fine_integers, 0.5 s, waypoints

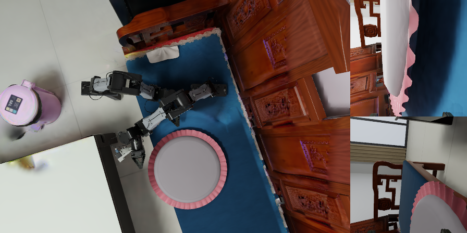R -409 49 127, -97 -17 -17, 14 15 -98, 54. L -194 -132 37, -88 -41 -24, 18 17 -97, 53. Camera -205 -127 1319, 4 0 -100, 2 -100 0
-40921,4942,12744,-11185,-15248,11596,5354,-19355,-13209,3710,-10297,-17537,13126,5305

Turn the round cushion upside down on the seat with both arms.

-40134,4977,19559,-10381,-14730,10670,5430,-18375,-14223,6065,-10384,-17485,13975,5393
